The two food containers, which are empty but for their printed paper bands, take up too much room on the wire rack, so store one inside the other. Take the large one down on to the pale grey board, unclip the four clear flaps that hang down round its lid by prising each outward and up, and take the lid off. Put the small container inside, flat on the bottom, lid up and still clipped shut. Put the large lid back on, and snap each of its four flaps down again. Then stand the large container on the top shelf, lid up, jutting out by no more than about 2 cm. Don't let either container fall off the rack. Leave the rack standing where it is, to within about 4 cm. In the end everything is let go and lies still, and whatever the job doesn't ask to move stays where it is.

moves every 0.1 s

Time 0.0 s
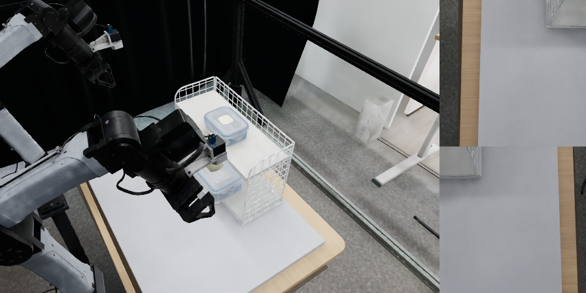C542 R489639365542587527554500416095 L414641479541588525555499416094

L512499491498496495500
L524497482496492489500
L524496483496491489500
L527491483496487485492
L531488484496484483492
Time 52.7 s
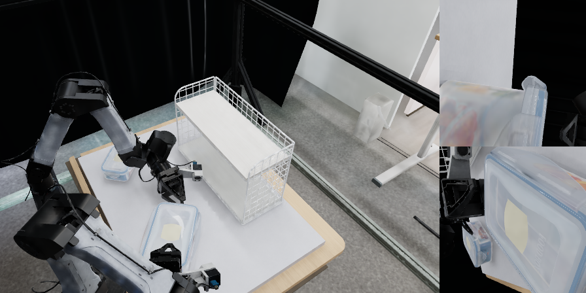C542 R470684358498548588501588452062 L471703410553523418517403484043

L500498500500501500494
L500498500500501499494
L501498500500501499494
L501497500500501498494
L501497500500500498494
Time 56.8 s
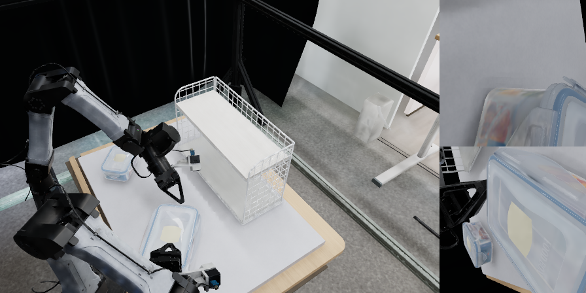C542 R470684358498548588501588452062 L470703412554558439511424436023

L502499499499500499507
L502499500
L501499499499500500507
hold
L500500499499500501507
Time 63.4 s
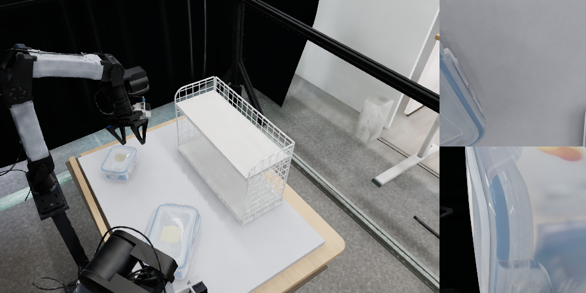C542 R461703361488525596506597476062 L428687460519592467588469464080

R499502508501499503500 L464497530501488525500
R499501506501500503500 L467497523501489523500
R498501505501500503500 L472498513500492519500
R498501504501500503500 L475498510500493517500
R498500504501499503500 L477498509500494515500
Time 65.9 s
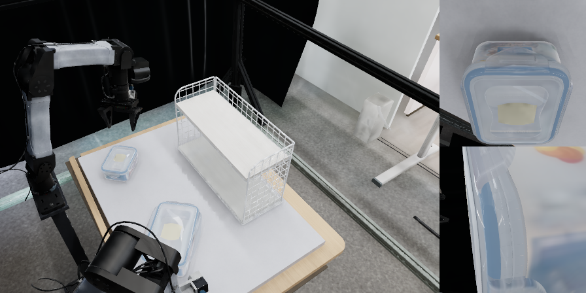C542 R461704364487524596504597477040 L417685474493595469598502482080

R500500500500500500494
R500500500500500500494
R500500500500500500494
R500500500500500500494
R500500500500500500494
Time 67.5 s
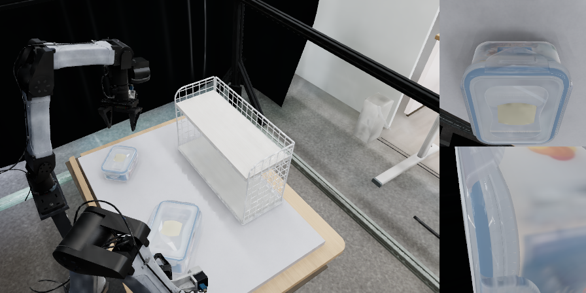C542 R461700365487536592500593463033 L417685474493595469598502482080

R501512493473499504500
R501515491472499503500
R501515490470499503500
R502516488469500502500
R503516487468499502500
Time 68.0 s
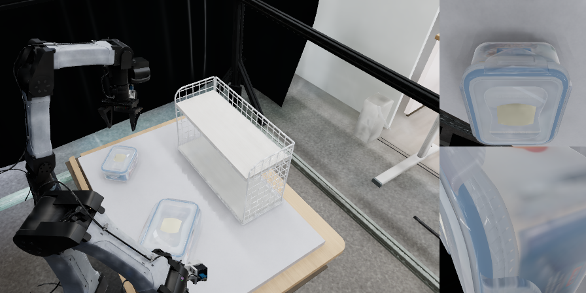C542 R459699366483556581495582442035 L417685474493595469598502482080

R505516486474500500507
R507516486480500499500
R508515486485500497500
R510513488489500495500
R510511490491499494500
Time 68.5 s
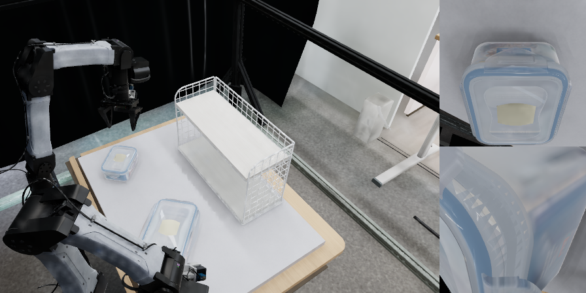C542 R458701364480567572491572431036 L417685474493595470598501482080

R511509492492499494500
R510507494494499494500
R510504495496500494500
R509502497498500495500
R507500499500500496500
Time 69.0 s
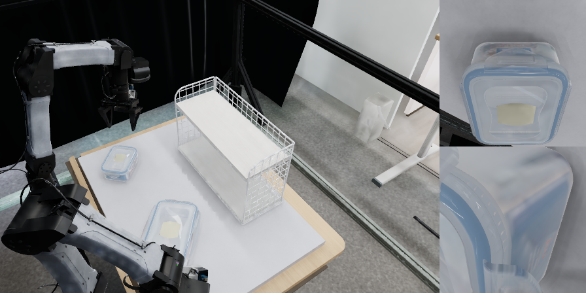C542 R459703362481572567494567426034 L417685474493595470598501482080

R505500500500500497500
R504500500
R503500500
hold
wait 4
R500500501501500500514
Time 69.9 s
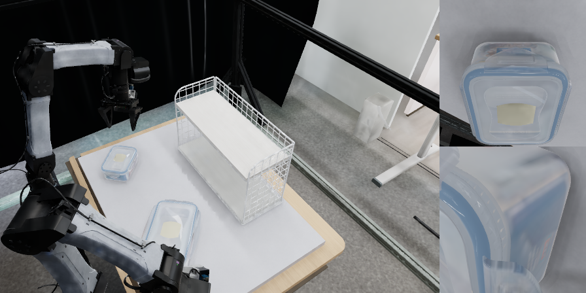C542 R461703362483572567495567426036 L417685474493595470598501482080

R500500501501500500511
R498499501501500500505
R494498502501500503500
R493497502501500504500
R493497502501500504500
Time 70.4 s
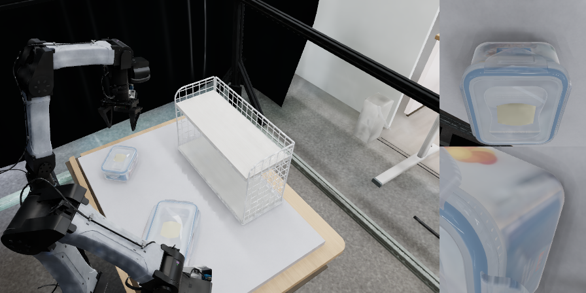C542 R462704362485573566498567426044 L417685474493595470598501482080

R494498501501500504500
R496497502507500502500
R498498503513500500500
R500498505517500499500
R501497508519500498500
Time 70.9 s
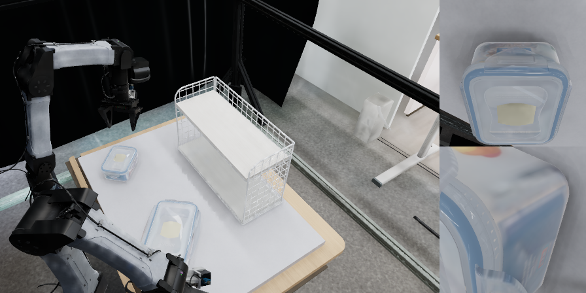C542 R462704362484567573497573432044 L417685474493595470598501482080

R499496510517500498500
R499495510515500498500
R498495509512500499500
R497495508510500500500
R496495505507501501493
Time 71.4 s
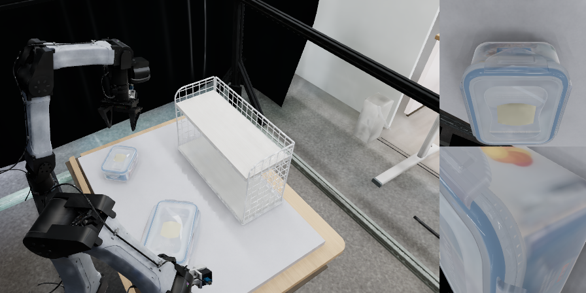C542 R462703364484558580501581442043 L417685474493595470598501482080

R496495503505501501493
R496495501503502502486
R496494501502502503489
R495492500502502503487
R496492499501501503491
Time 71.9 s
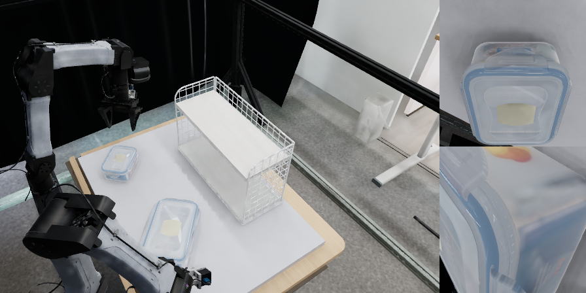C542 R462702363485556581500582443024 L417685474493595470598501482080

R497491498500501502487
R498491498499501502491
R498492499499501501494
R498494499
R498496500
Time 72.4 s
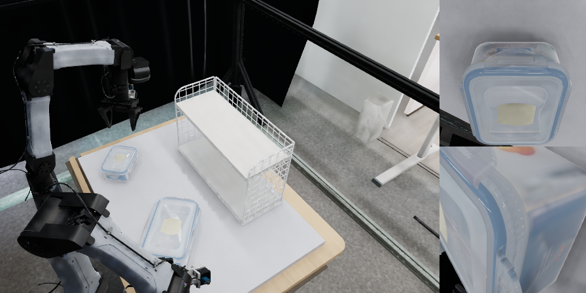C542 R462700363485557581500582442014 L417685474493595470598501482080

R498497500
R498497500
R499497500
R499498500
hold
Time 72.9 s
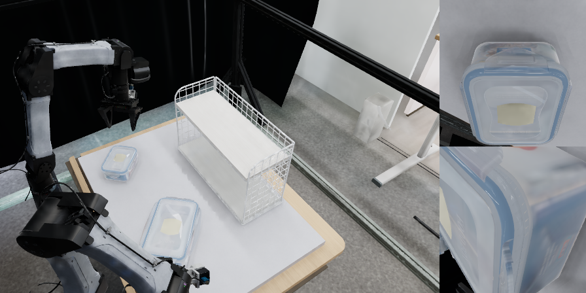C542 R461700363484557581499582442014 L417685474493595470598501482080

hold
hold
hold
R501500499506500499500
R500500497512500498500
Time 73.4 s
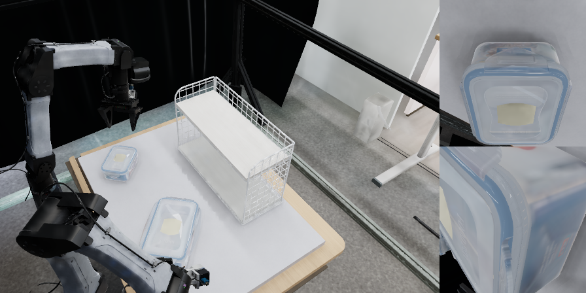C542 R461700362485556582498582443014 L417685474493595470598501482080

R500500497517499497500
R499499499520498496500
R499499501515497494500
R499499501509497494500
R499499502504497495495
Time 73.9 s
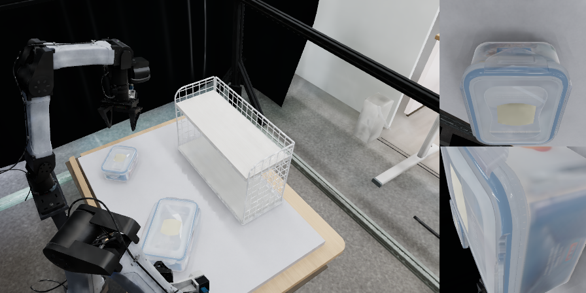C542 R461700361486541590499591458013 L417685474493595470598501482080

R499499502503498497495
R499500502502499499493
R499502501501499499494
R499503500
R499504500
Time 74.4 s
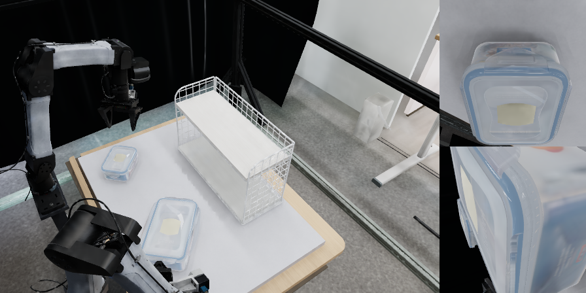C542 R461699362487539591498592461002 L417685474493595470598501482080

R499504499499498498500
R499504499499498498500
R499504499
R499504499
R499504499
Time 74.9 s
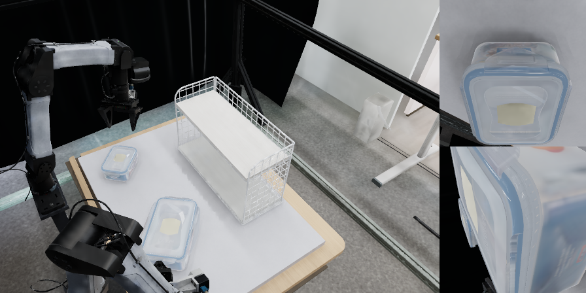C542 R461699362486538591499592461002 L417685474493595470598501482080

R500504499
R500503499
R500503499
R500503499
R500503499
R500503499
R500503499
R500503499
R500503499
R500502499
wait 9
R499499500 L501509502
R499497500 L501517504
R500495499 L503524506
R500493499 L505528509
R500491499 L506530511
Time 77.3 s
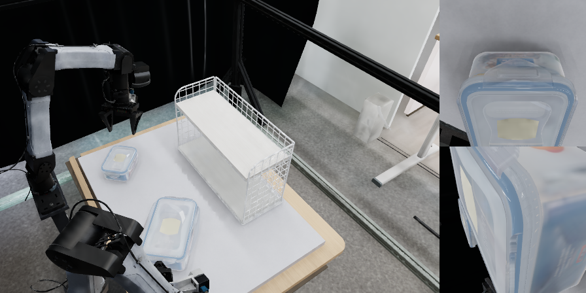C542 R461699362486538591499592461002 L416690474493595469598502482080

R500490499 L506533511
R500488499 L505532510
R500487499 L505530508
R500487500 L504523507
R500486500 L504520506
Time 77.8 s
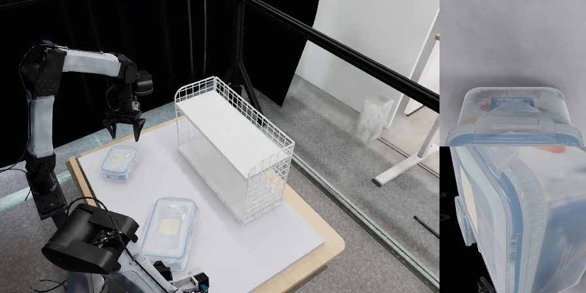C542 R461698362486540591502592460002 L417699476493595470598501482080

R501485501 L503519505
R501484500 L502519503
R500485501 L501517503
R500484501502502503499 L501516503
R499483502502502504499 L501516502
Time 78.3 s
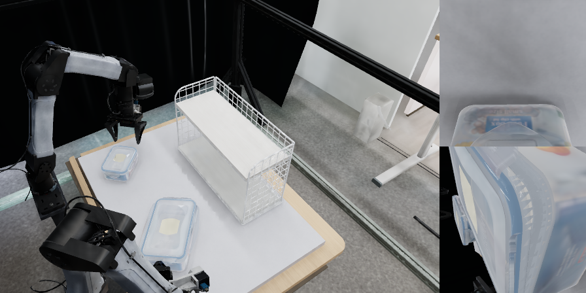C542 R461698361486541590505591459002 L418703476494595470598501482080

R499483502502502504499 L500517501
R499482502502502504499 L500517500
R499483502502502505499 L501514501499501501515
R499483502502502505499 L501511501499501501515
R499483502503503506499 L502509502499501501508
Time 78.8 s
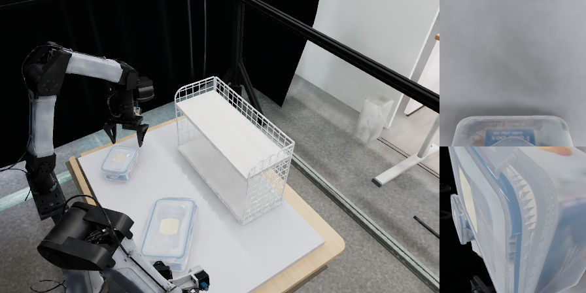C542 R462697361486542590506591458002 L418705476494595470598501482094

R499483503503503506499 L501508501
R499484503503503506499 L501508501
R497486504504503507499 L501508501
R497488504504503507499 L501507501
R497489504504503507499 L501503501
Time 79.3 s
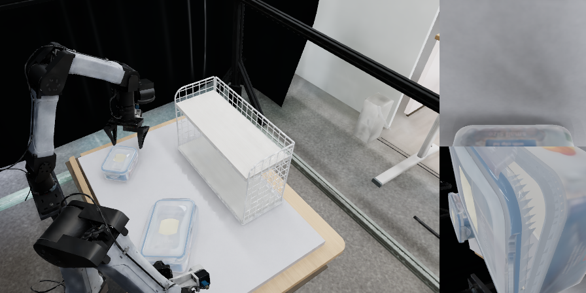C542 R462696361486543589507590457002 L418707476493595469598502481094

R497490504504503507499
R498491504504503505499
R499493504503503504499
R501495503503503502499
R502497502
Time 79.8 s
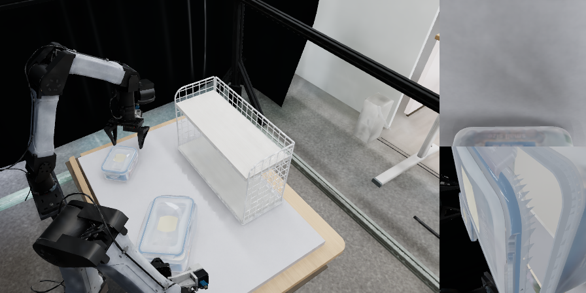C542 R461693361485540590501591459002 L418707476493595469598501481094

R501499501
hold
hold
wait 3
R499497500 L500500497
R500492500 L499500493
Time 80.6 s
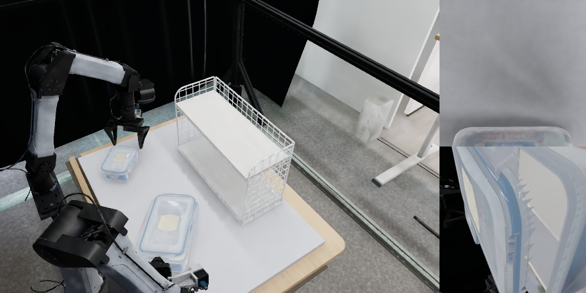C542 R461693362486539591500592460002 L418707476493595469598501481094

R500488500 L498500491
R500486500 L497500489
R502487499 L497499488
R502487499 L498497489
R503488499 L498496490
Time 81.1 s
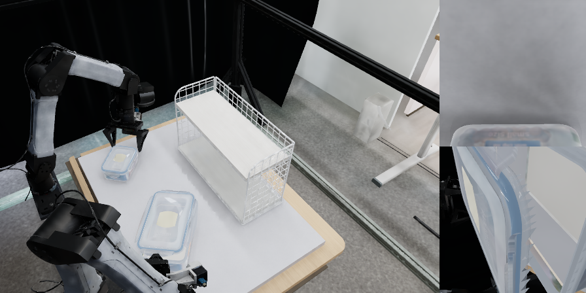C542 R460689362486539591499592461001 L417708473491595469598502480094

R503487499 L499496490
R503490499 L499497491
R502493499 L499497493
R502495499 L499497495
R502496499 L499497496501498499492
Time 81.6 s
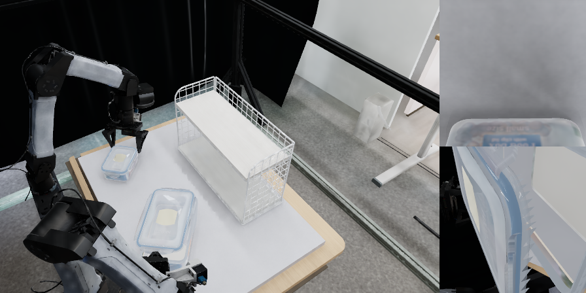C542 R460687362486539591499592461001 L417708472492595469598502480092

R503497499 L499497495500498499492
R503497499 L499497495500498499484
R503497499 L500497496500498499484
R502498499 L500498497500499500484
L500498498500499500492
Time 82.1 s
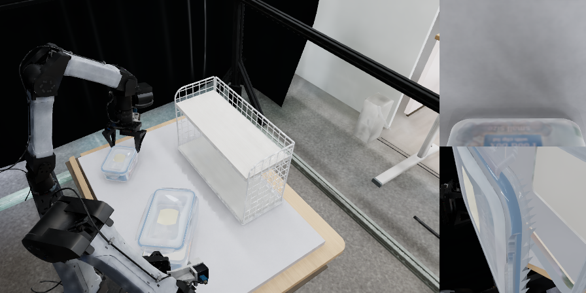C542 R461686362486539591500592460001 L417708472493595470598502481087

L500499498499500500492
L499499499499500500492
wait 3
R512501492499503500499 L500488499
R525501484500507500499 L500478499
R530501481500509500499 L501472500
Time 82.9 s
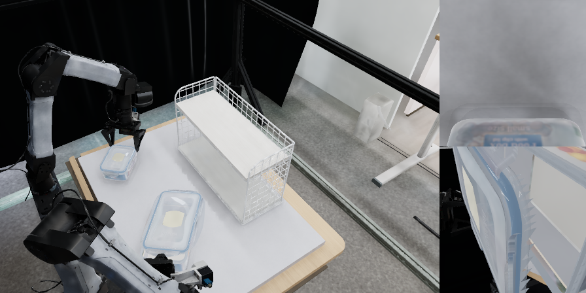C542 R466686359491540591501591460001 L416705471492595470598502481087

R532503479501510502499 L505468498
R533502479501511503499 L506468493
R532502481501511503499 L506472490499500501490
R534502480501512503499 L512475481
R535503480502513503499 L519477474
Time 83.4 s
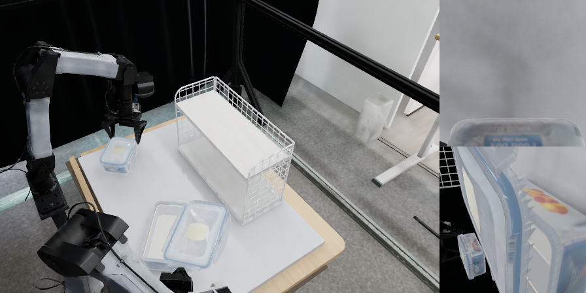C542 R478685350502541591497591459001 L420695468492595471598502480087

R534504480502512503499 L521480472499498500490
R534504480502512502499 L524482470499497500490
R534505481501512502499 L525483470499495499490
R537505479501513501499 L528484468499495499490
R528506485501510501499 L521487477499496499490
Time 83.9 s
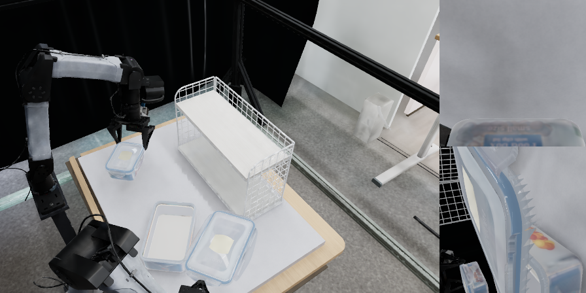C542 R490685342514540590490591461001 L429690456492595471598502479087

R518506491501507501499 L521487477499495500490
R509506497501504501499 L523487475499495500490
R507506498501503501499 L528486470500496500490
R507506498 L523491475499497500490
R507506498 L523494475498496501490
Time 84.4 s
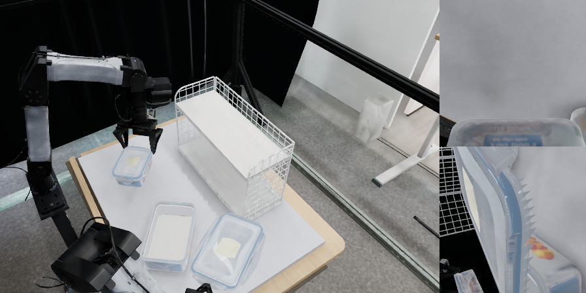C542 R492685341516540590487591462001 L437684445495596472598499479087

R506506498 L523497474498496503490
R504504499 L529495470498496503490
R502502499 L524497475498497502490
L524499475498496502490
L524500474498496502490
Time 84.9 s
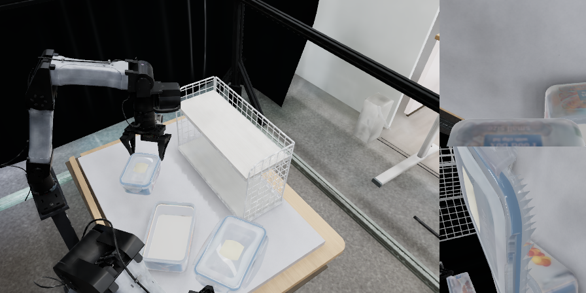C542 R494687341518540590487592462001 L445681435495596471598499481087

L531500470499496502490
L535504464499497501490
L535507464498496501490
L534510466498496502490
L525509478499496502490
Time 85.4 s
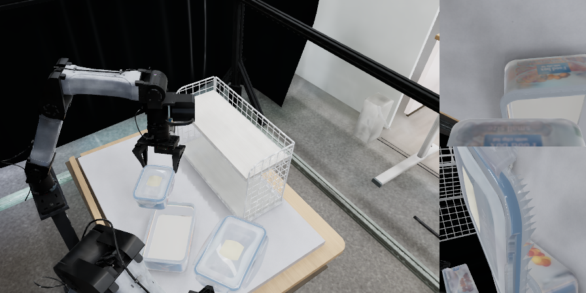C542 R494687341518540590487592462001 L457680421496596471598498481087

L525510477499496502490
L523510476499496502490
L526510474499497501490
L521512476
L514512479499497503490
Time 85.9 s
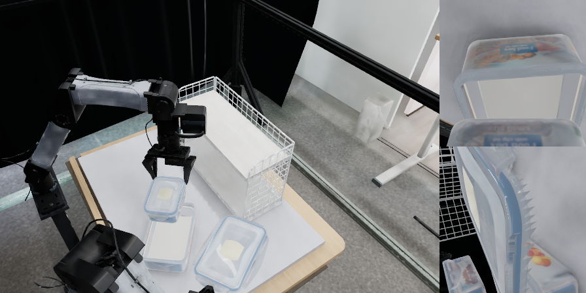C542 R494687341518540590487592462001 L464682412496596471599499483087

L510511482499497503490
L509510484499498503490
L508511485499498502490
L507511487
L507511488499499502490
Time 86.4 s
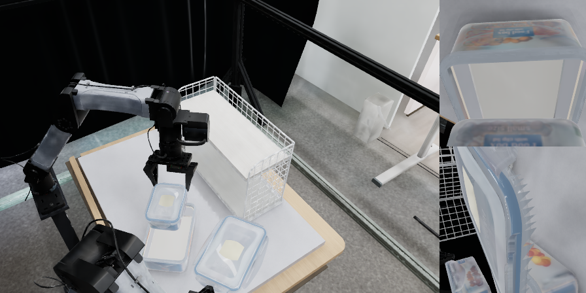C542 R494687340518540590487592462001 L465683407495596471599501485087

L508512488
L509512487
L508511489499499502490
L508509491
L507508494
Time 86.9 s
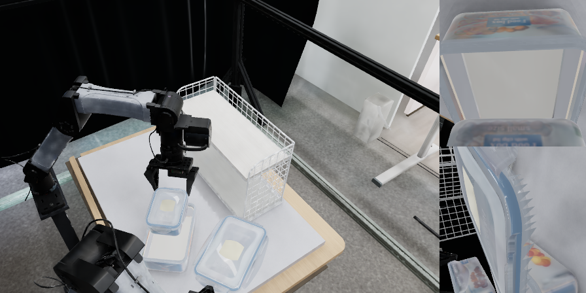C542 R494687340518540590487592462001 L466684405494596471599501485087

L505509496
L505509497
L505509497
L505508497
L504505497
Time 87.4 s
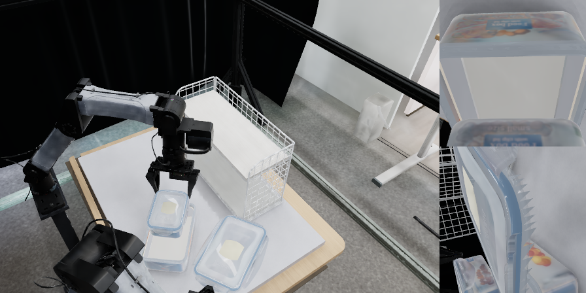C542 R494687341518540590487592462001 L466686404492595471599504485087

L504501498
L503498498
L503498499
hold
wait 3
L497506496500498500490
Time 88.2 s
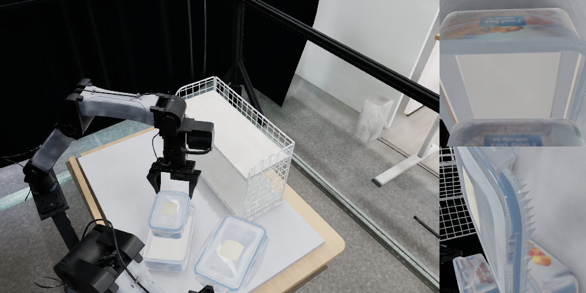C542 R494687341518540590487592462001 L467686403493595470599502486087

L496510493
L493513491500497500490
L495504492500497498490
L498498495500497496490
L501492498500497495490
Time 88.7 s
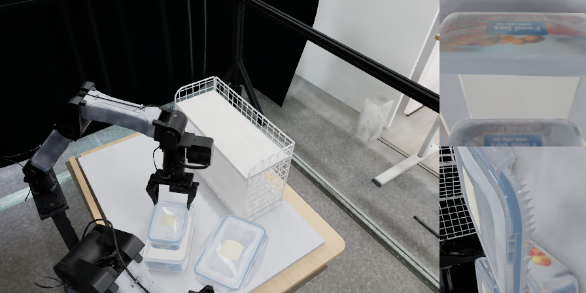C542 R494687341518540590487592462001 L465694400490595471599506488087

L500492500500498495490
L499494500500499496490
L497496500500499497490
L497495499500499497490
L497492500500499497490
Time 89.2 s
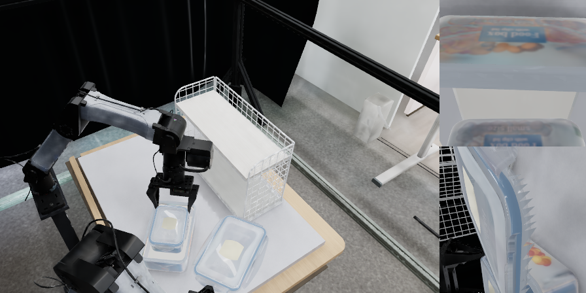C542 R494687341518540590487592462001 L465697400491595470599506489087

L498488501500500496490
L498486501500500496490
L497486501500500497490
L497486502
L497488502
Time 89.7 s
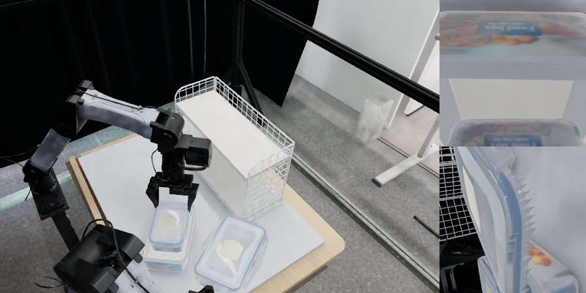C542 R494687341518540590487592462001 L466695400494595470599503490087

L497493501
L497499501
L497503501
L498504501
L498503501
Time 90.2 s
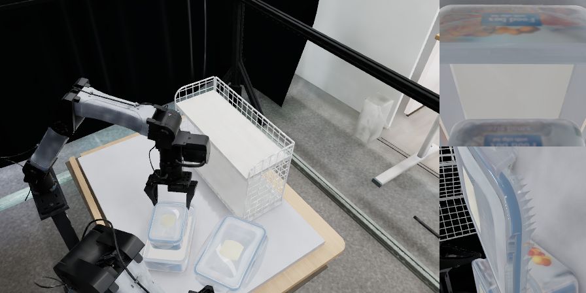C542 R494687341518540590487592462001 L465693400495595470599502490087

L499503501
L500503501
L500503501
L500502501
L500503501
L500502501
L500502501
L500502501
L500502500
L500502500
L500507500
L501511500
L501515500
L504516500
